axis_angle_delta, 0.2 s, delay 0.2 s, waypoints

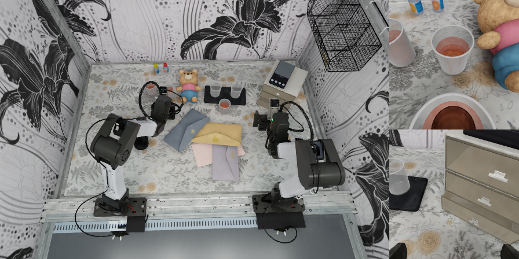R 377 -312 88, 91 -6 -41, -4 -100 6, 92. L 452 141 54, 81 -8 -59, -9 -100 0, 49. Camera -166 21 995, 46 -1 -89, -3 -100 0

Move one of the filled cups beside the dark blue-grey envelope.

right position: 0.0 0.0 0.0
left position: -0.3 0.3 -1.9; rotation: 0.43 0.03 0.90 1.1; gripper: 4.8
